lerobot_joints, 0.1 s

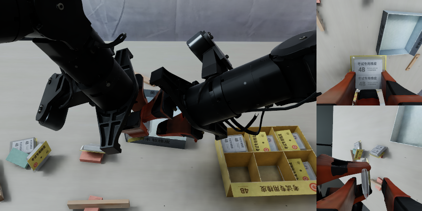R joints 27 95 -51 76 41 -30, 280 0 153, 18 77 -61, 5 -63 -78, 40. L joints -29 95 -70 -18 48 -112, 283 25 150, 18 -38 -90, 98 -3 21, 35. Camera -11 -12 476, 71 2 -71, 2 -100 -1
{"right_j1.pos": 27.1, "right_j2.pos": 94.5, "right_j3.pos": -51.2, "right_j4.pos": 76.2, "right_j5.pos": 40.6, "right_j6.pos": -29.8, "right_grip.pos": 40, "left_j1.pos": -29.4, "left_j2.pos": 95.4, "left_j3.pos": -70.4, "left_j4.pos": -17.9, "left_j5.pos": 48.5, "left_j6.pos": -112.3, "left_grip.pos": 35}

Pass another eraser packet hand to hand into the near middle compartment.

{"right_j1.pos": 27.6, "right_j2.pos": 94.6, "right_j3.pos": -51.3, "right_j4.pos": 77.0, "right_j5.pos": 39.6, "right_j6.pos": -29.9, "right_grip.pos": 40, "left_j1.pos": -29.9, "left_j2.pos": 95.1, "left_j3.pos": -71.3, "left_j4.pos": -18.0, "left_j5.pos": 48.8, "left_j6.pos": -112.5, "left_grip.pos": 0}
